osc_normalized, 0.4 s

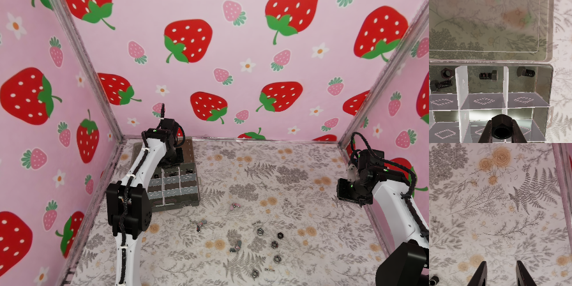R 357 -394 161, 31 -8 -95, -25 -97 0, 31. L 498 240 123, 26 -2 -97, 21 -98 7, 20. Camera -55 53 890, 67 2 -75, 3 -100 0

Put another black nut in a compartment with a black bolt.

[0.000, 0.000, 0.000, 0.000, 0.000, 0.000, 0.34, 0.098, 0.115, -0.247, 0.021, 0.105, 0.016, 1.00]
